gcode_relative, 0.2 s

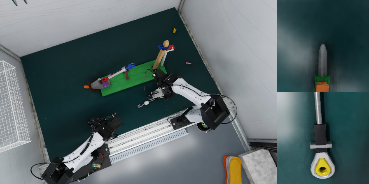R 192 -221 49, -1 3 -100, 100 2 -1, 6. L 104 183 28, 17 14 -98, 65 -76 1, 39. Camera 9 12 1093, 23 -8 -97, -34 -94 0

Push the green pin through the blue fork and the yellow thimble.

T1 G91 G1 X0.0 Y0.0 Z0.0 A0.0 B0.0 C0.0 S5.9
T2 G91 G1 X0.7 Y1.1 Z-6.2 A0.0 B0.0 C0.0 S38.8
